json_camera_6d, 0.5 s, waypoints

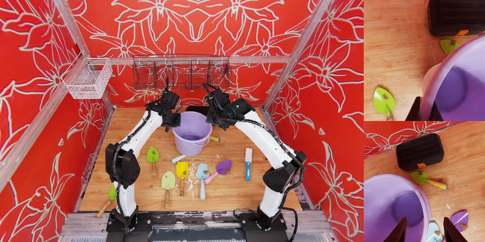R 161 -5 786, 0 9 100, 95 31 -3, 50. L -42 11 870, 17 22 96, 98 3 -18, 13. Camera 894, 0 -64 -77
{"right": {"position": [0.161, -0.005, 0.786], "rotation": [0.313, -0.946, 0.090, 0.950, 0.311, -0.029], "gripper": 0.050}, "left": {"position": [-0.042, 0.011, 0.870], "rotation": [0.065, -0.974, 0.215, 0.983, 0.025, -0.184], "gripper": 0.013}}

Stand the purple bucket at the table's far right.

{"right": {"position": [0.162, 0.000, 0.784], "rotation": [0.316, -0.942, 0.118, 0.949, 0.312, -0.050], "gripper": 0.050}, "left": {"position": [-0.032, -0.004, 0.855], "rotation": [0.076, -0.982, 0.170, 0.968, 0.031, -0.250], "gripper": 0.000}}
